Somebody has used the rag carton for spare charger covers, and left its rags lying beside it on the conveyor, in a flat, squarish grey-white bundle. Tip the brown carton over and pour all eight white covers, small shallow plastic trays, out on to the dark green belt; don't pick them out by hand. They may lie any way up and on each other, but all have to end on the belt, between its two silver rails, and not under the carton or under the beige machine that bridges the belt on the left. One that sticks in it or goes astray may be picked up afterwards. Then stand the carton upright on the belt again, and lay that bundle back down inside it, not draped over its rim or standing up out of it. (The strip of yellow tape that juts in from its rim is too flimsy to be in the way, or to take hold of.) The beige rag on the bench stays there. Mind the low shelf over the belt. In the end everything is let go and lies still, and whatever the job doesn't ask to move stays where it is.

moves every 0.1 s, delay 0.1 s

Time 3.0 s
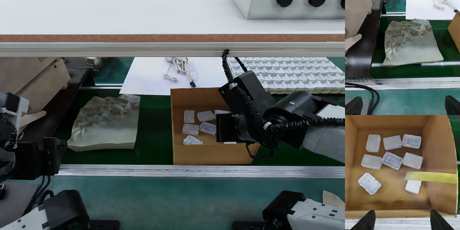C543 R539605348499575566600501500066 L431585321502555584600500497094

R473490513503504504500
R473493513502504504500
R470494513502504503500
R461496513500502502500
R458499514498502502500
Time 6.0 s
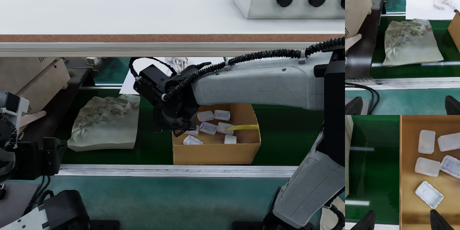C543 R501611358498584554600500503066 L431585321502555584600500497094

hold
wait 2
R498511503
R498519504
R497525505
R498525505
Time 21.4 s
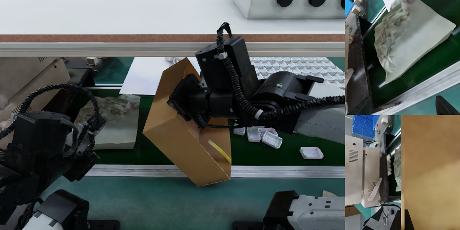C543 R497579346440552560559580490003 L442604335493559580570561462073

R494518502503495470498 L512511527505521521500
R496521502503496470498 L511511528505521521500
R497522504504497470498 L511510528505521521500
R500525507505499469498 L510509528506521520500
R501527509505500469498 L510508528507521520500
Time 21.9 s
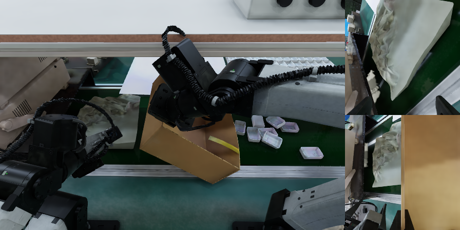C543 R489589345453569555581559496003 L442613343492559580543575449073

R500530513505501468498 L509508528508521520500
R499533516505501468498 L509508528508521521500
R504522513505501474498 L508501522508517514500
R507521516504501476498 L506508515505514511500
R507521520503501476498 L503517510502511509500
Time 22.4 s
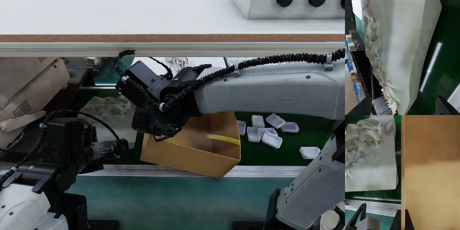C543 R484603349473579555594534498003 L442621349493558581513581443073

R506518521503501477498 L503523506499509507500
R509524524501501476498 L504514505499507504500
R514524526500502476498 L506499506503506501500
R517522529500503478498 L507492507505505499500
R519521528500503478498 L507494506504504498500
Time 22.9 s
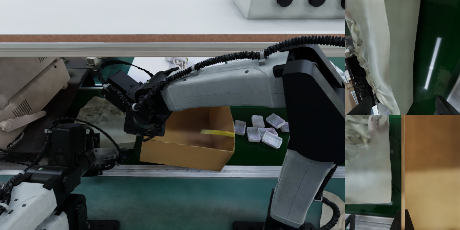C543 R479612356485583554598519498003 L441628350492561579503579439073

R522517522500502479498 L506495505504504498500
R523515519500501480498 L506495504504504498500
R522509516500501482498 L505497503503503499500
R521505514500501484498 L504499502
R519506510500501486498 L503499501
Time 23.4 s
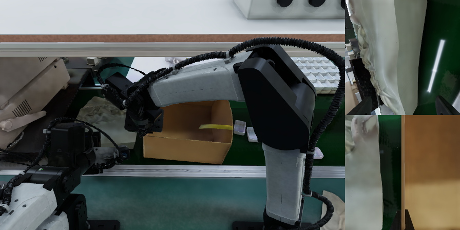C543 R479619365494584554599509496003 L442626351495558581502581442073

R519508505500501487498
R519509502500501487498
R519511502500501488498
R519513502500501489498
R519514502500501489498
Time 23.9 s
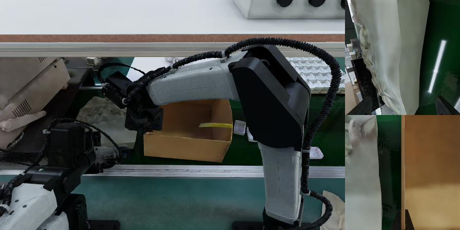C543 R479619366495584554600509495003 L442626351495558582502582442073

R519516501500501489498
R519518501499501489498
R519517500499501489498
R518516499498501489498
R518516499498501489498
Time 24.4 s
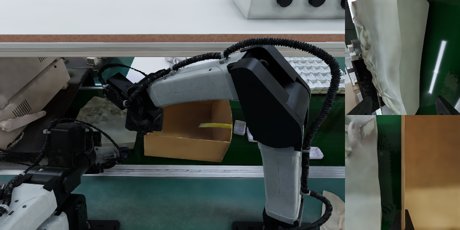C543 R479620366495583555599509495003 L443626351496558582502582443073

R518516499498501489498
R518515499498501489498
R518516499498501489498
R518514499498501490498
R516509498498501492498
R512504498499501495498
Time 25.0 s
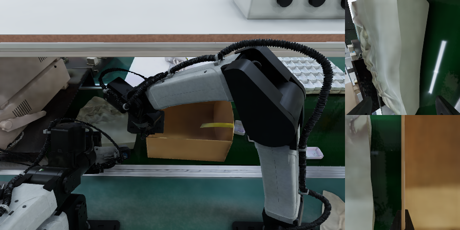C543 R481623367499584555600504496003 L443626351496558582502582443073

R507500498499501497498
R504499498
R502498498
R501497499
R500497499
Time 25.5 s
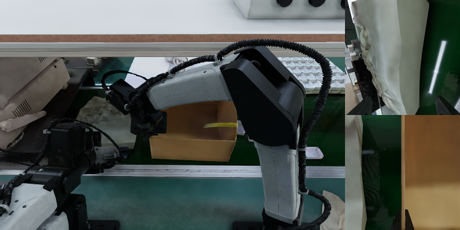C543 R484624366502584554600500495003 L443626351496558582502582443073

R500497499
R499497499
R499497499
R498497500
R498497500
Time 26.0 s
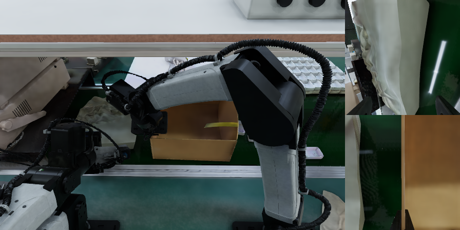C543 R484624366504584554600499495003 L443626351496558582502582443073

R498497500
R498497500
R498493499501500501524 L499504508
R498489499501500501524 L499506517
R497480498504500501517 L499506523
R494473499507500503500 L500499525503500499500
R493470498509500504500 L500490526508501499500
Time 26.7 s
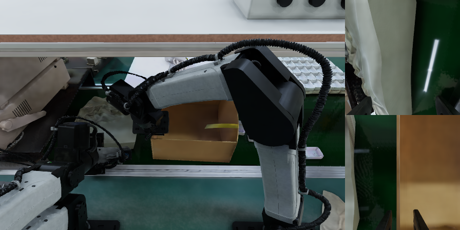C543 R486624366507584554600495494026 L442632353495564577502577436073

R492472498508500505500 L501486521509501499500
R492472499508500506500 L502486518508502499500
R493474500508500506500 L503488515506502499500
R493475500508500506500 L502491513505502499500
R492475499507500506500 L502490513505502499500
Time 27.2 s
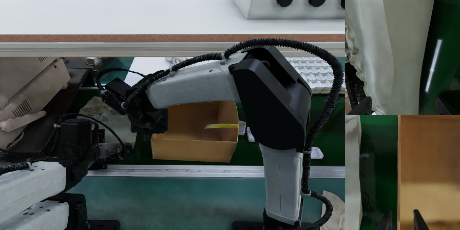C543 R486618365508581559600494495026 L442632358494561579503579439073

R493477499507500506500 L502491513504502499500
R493478499507501506500 L502491513504503499500
R493478499507501506500 L502490513504503499500
R493481500506500506500 L502490511504503500500
R493483501505500506500 L503490510504503500500
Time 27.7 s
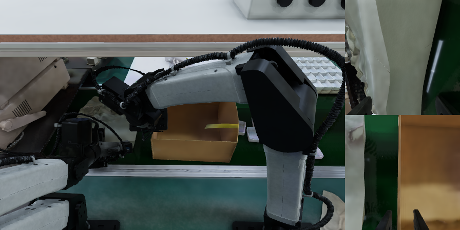C543 R486615364508578563600494495027 L442632359494561579504580439073

R493485501504500507500 L502490509503502500500
R493486501503500507500 L502491508503502500500
R493486501503500507500 L502492507502503500500
R493486501503500507500 L502492507502502500500
R493488501503500506500 L502491507503502500500
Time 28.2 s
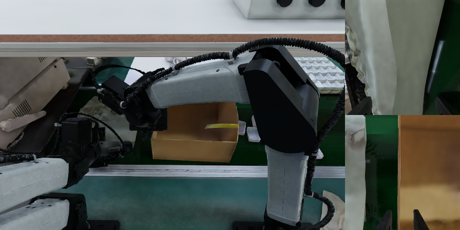C543 R486613364508577564600494495027 L442632360495561579503580439073

R494493500502500504500 L502493505
R494498501501500503500 L501495503
R495499501 L501496502
R496500502 L500497502
R497500502 L500498501
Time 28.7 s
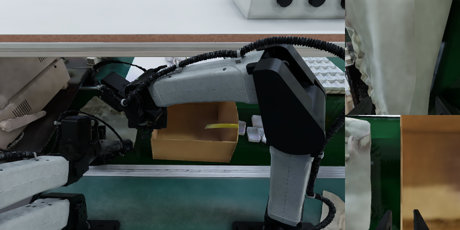C543 R485611364505576565600498495027 L442631361496560580502580440073

R498500501
hold
hold
hold
hold
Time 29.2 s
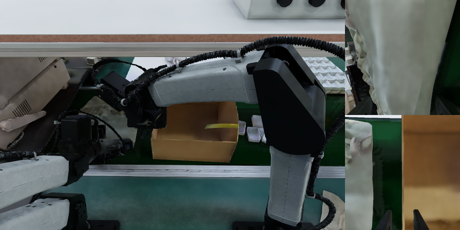C543 R484610364504576565600499495027 L442630361496559581502581441073

hold
R502500499 L500500500500500500460
R503498498500499499500 L500500500500500500460
R511492493502498499500 L500500500499500500460
R519486488503497498500 L500500500499500500460
R531482482504495498500 L500500500499500500460
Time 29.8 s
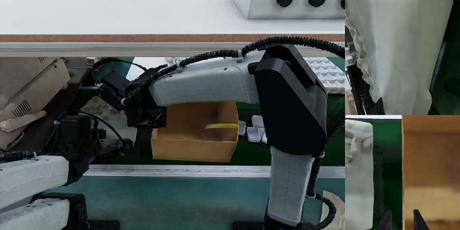C543 R485609363503575566600500495027 L442630361496559581502581441041

R538481479504493496500 L499500500499500500460
R537487482503493495500
R537492484502492494500 L500492502502500500490
R540498484501492493500 L501483505504501500490
R543501484500492493500 L501477507506501500490
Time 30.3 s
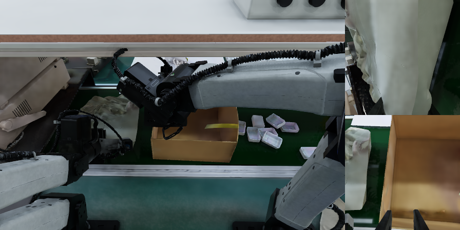C543 R497600356497572569600503501027 L442630361496559581502581441040

R544501486499491494500 L501466510510501500490
R543503487498491495500 L502459511513502500490
R542507486496489495500 L503454511516503501490
R528511489496490495500 L503464509513503501490
R527513488495489496500 L503464508513503501490
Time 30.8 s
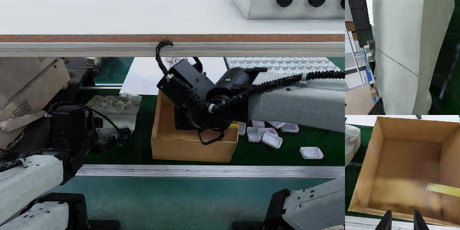C543 R514596352493570571600502508027 L443616365497547588501589454040

R530516487494487495500 L504460509515503500490
R536516485494487496500 L504451511519503499490
R537513483495485497500 L504442512522503499490
R534515481495482497500 L504437513525503499490
R532520480493481496500 L504434513526503499490
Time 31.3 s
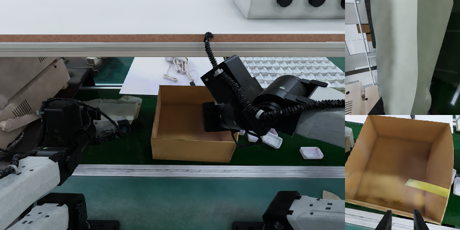C543 R530595349486569571599504516027 L443605367499534594500594466040

R529520478493479496500 L504429512528502499490
R525518476494477497500 L504424510530502499490
R520518476495477498500 L504424508530502499490
R520515478497481498500 L504426506529502499490
R520514480498484499500 L505427505528502499490
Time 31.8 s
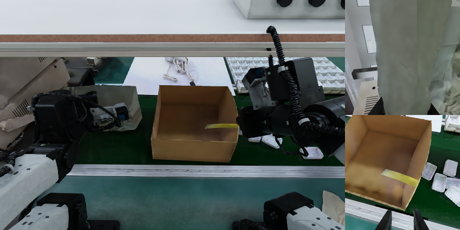C543 R548594345482568571597502523027 L444592371501516599500599484040

R521512483499488500500 L505428503527501499490
R512513486499488500500 L504435502524501499490
R504512489499490501500 L503443501522501499490
R500512492499492502500 L503449501519501499490
R502511494499496503500 L504453501518501499490
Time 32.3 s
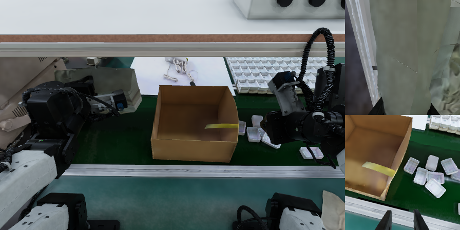C543 R561594342486568572598498521027 L444581372501503600500600497040

R503511496498498504500 L504455500517501499490
R500511496498497504500 L504456499517501499490
R499511497498497504500 L503457499516501499490
R499511498498498504500 L503457499516500499490
R496511498498497504500 L503460499515500499490
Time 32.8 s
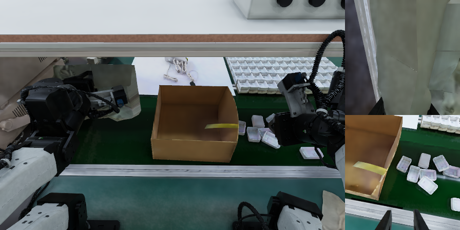C543 R565594341491567574599498515027 L445577373502499600500600501040

R493511499498496504500 L503460498515501499490
R492512499498495504500 L502458499515500499490
R492512499498495504500 L502458499515500499490
R492511499498495504500 L502460498515500499490
R492511499498495504500 L501463498514500499490
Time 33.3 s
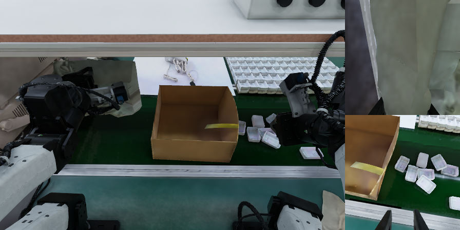C543 R566595341491567573599498514027 L446575373503498600500600502039

R493509499498495504500 L501465498514500499490
R495506499499496503500 L501466498514500499490
R496504500499498502500 L501466498514500499490
R497503500 L501467497513500499490
R499501500 L501472497511500499490
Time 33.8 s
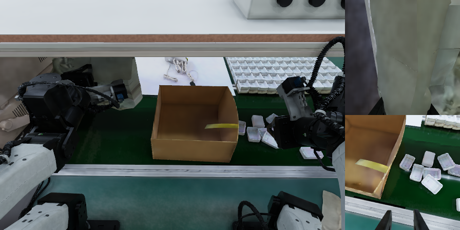C543 R564597341486568572598501518027 L446571373503493600501600507039

R500501500 L500480497508499500490
L499488498506499500490
L498494499503499500490
L498498499
L498502500
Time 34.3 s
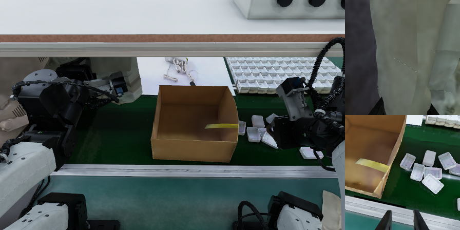C543 R564597341486568572598502518027 L447565373504485599501599515039

L498503500
L498503500
L498503500
L498503500
L499503500
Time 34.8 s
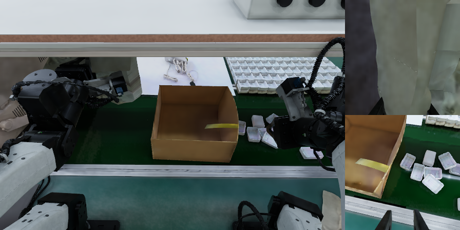C543 R564597341486568572598502518027 L447565373504484599500599516039

L499503500
L499503500
L500503500
L500503500
L509501500500497500490
L517498500502494499490
L531496499503493498490
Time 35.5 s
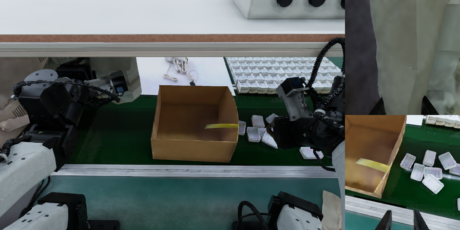C543 R564597341485568572598502518027 L450565373503484599500599516039

L534493499504491498490
L527490499505489497490
L523486498506489497490
L523483498506491496490
L530482497506493495490
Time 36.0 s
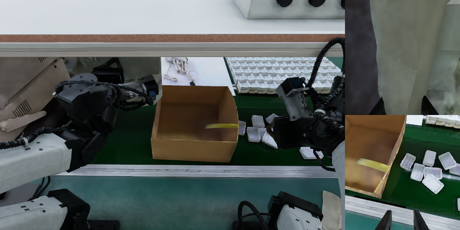C543 R564597341485568572598502518027 L466567373501485599498599515039

L523485498505495495490
L524490499503496496490
L527493500502497497490
L537496502500499499490
L534498501
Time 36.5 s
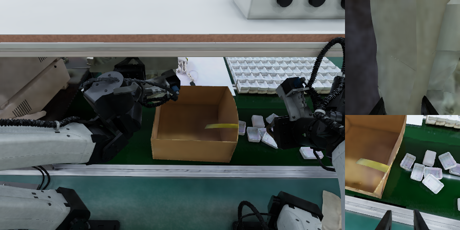C543 R564597341485568572598502518027 L478565372497482598499598518038

L533498501
L535498501501500499490
L544499502500501500490
L537500501
L536502502500502501490
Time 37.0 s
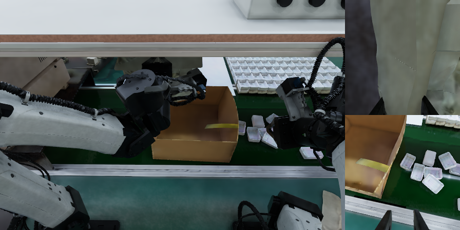C543 R564597341485568572598502518027 L494564373498483598499598517038

L537505502499502502490
L546509503498503503490
L540510502498503503490
L539514503497504503490
L540517505496505503490
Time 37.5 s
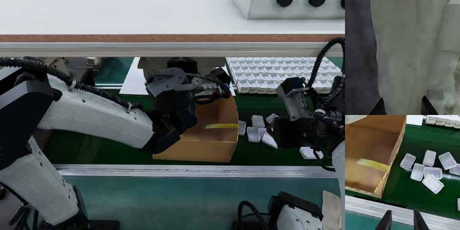C543 R564597341485568572598502518027 L507565374500483599500599517038

L547521506495507502490
L540521504495507503490
L528533511492506505490
L518543520489505506490
L516544522488504506490
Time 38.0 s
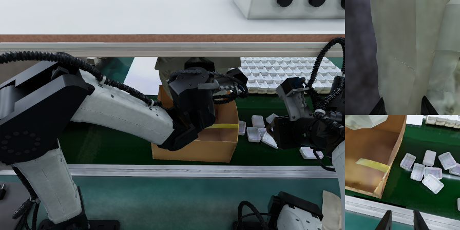C543 R564597341486568572598502518027 L518567376502486599503599514038

L515551525486505507490
L514555526484506507490
L515555524484507507490
L513559524482506507490
L512562523480505506490
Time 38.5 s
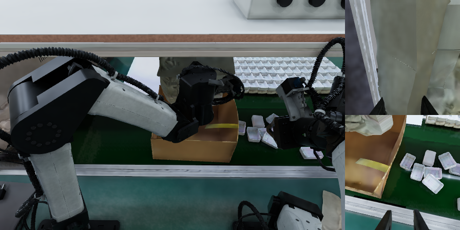C543 R564597341486568572598502518027 L518580386501500600501600500038

L510556519481505505490
L504560512477503507490
L498564504474501509490
L494558486471500509490
L490552470469499509490
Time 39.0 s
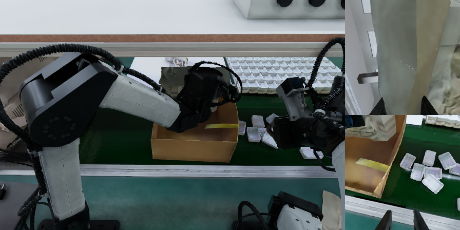C543 R564597341486568572598502518027 L518592391501518598499598482038

L488543467473499508490
L488536456473500507490
L490538448472501508490
L491538451474502509490
L491545448473502509490
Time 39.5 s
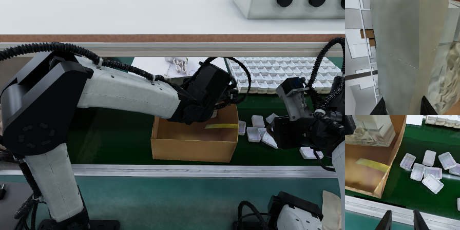C543 R564597341486568572598502518027 L517595382500537593503593463037

L491550446472502508490
L491551451473503509490
L492554451472505509490
L492555453472505510490
L490551457475504510490
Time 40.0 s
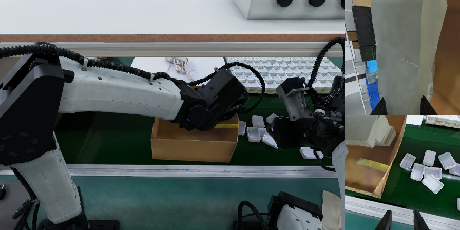C543 R564597341486568572598502518027 L519600369503552585504585447036

L490546463478503510490
L490542470480503509490
L490539475482503509490
L490537478484502510490
L489534484487501511490
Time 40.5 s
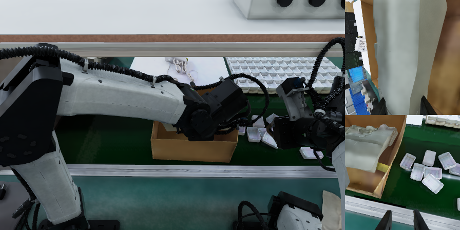C543 R564597341486568572598502518027 L520607361507565575503575434036

L488533489488501511490
L488531493490500511490
L487530496490500511490
L487529497491500512490
L487527497492500511490
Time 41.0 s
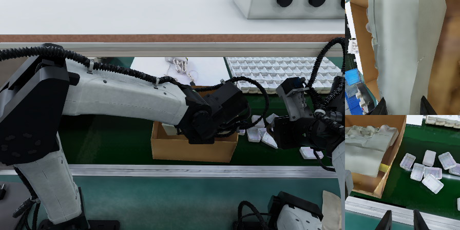C543 R564597341486568572598502518027 L521610360508569572502572431036

L487525496492500511490
L487524495493500511490
L486523495493500511490
L486523494493500511490
L486523494493500511490
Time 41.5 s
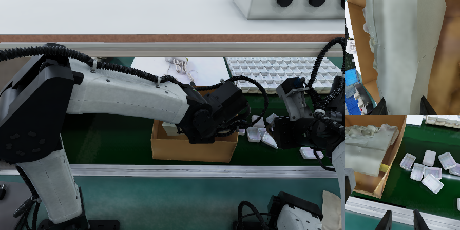C543 R564597341486568572598502518027 L521611360507570571502571430036

L486521494494500511490
L486515495495500510490
L487509496497500508490
L489505498498499506490
L492503498499499504490
